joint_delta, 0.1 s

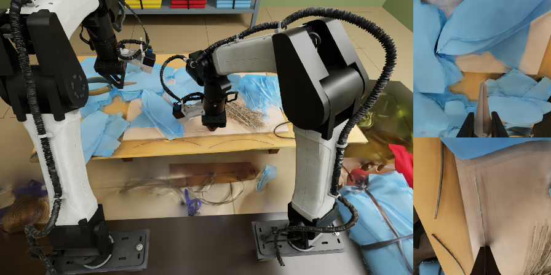R joints 30 115 81 -56 0 -58, 320 -50 24, -1 0 -100, 100 -4 -1, 1. L joints -2 126 122 -87 0 86, 421 216 126, -2 0 -100, -100 -4 2, 18. Camera -82 12 548, 57 -7 -82, -7 -100 3

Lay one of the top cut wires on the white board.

R500499503494503502499 L500500500500500500482
